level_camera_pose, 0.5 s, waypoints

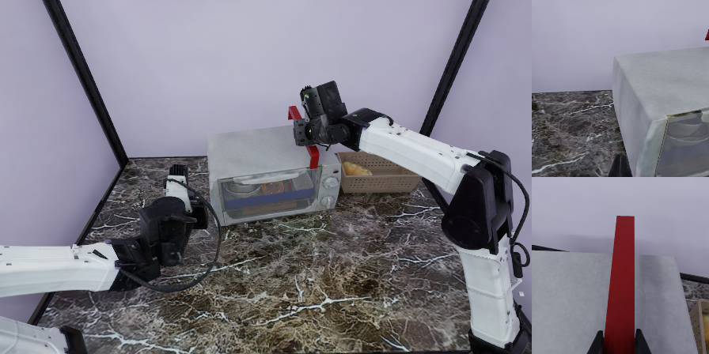R 101 424 676, -20 51 83, 98 2 22, 21. L -182 473 482, 3 15 99, 100 -1 -3, 0. Camera 684, -1 66 75, 100 2 0
R525606419480551583598502522021 L455618370503515599600499497000

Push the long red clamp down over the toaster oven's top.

R526617419482559579597500522000
